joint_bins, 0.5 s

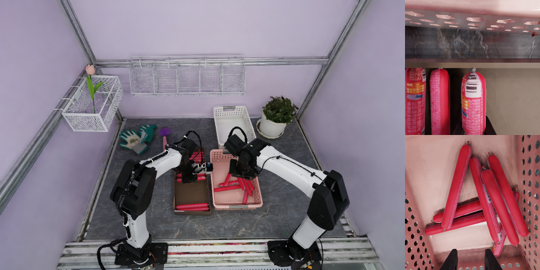R joints 39 99 82 -66 5 49, 276 -99 117, 16 3 -99, -18 -98 -5, 28. L joints -27 107 71 -45 16 59, 302 96 31, 0 -32 -95, -100 -6 2, 16. Camera -113 67 870, 64 -1 -77, -2 -100 0

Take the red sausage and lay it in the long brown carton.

123 153 119 168 112 162 75 130 133 135 125 128 130 29
